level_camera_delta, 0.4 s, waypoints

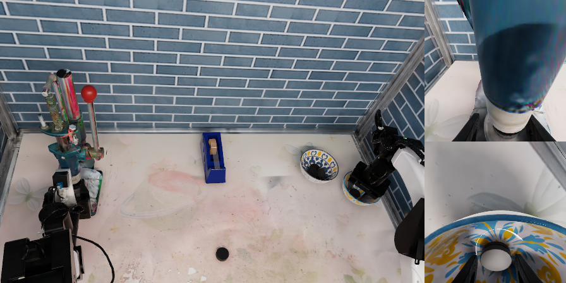R 575 858 559, 0 100 6, 78 4 -63, 44. L -250 820 484, -16 19 97, 99 0 17, 54. Camera 888, 11 77 63, 99 -14 0

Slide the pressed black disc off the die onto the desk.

R500503502501501499499 L502505500498501499501
